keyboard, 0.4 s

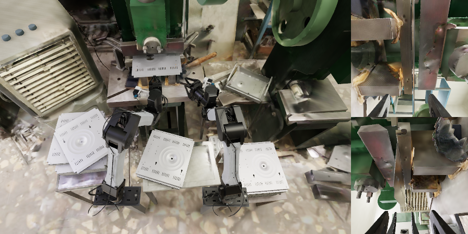R 63 821 697, -63 3 78, 0 100 -4, 56. L -108 803 695, -10 4 99, 2 -100 5, 51. Camera 966, 0 86 51, 100 0 0

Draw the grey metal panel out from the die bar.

R> d53 r4 s21 q6 j1 x3 L> a2 f4 w24 x5
